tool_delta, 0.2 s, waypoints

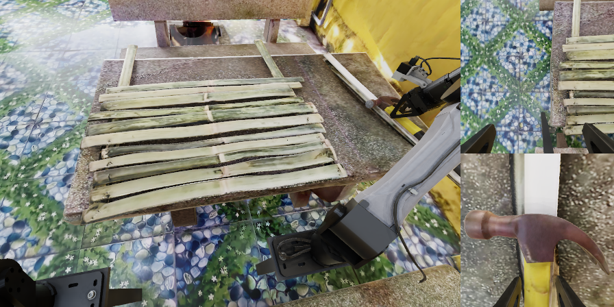R 542 412 440, -16 96 21, 90 5 43, 39. L -376 158 240, -9 88 47, 98 0 19, 92. Camera 458, 8 84 54, 100 -9 0

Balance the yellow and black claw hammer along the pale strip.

R494499501500495504504 L500500500
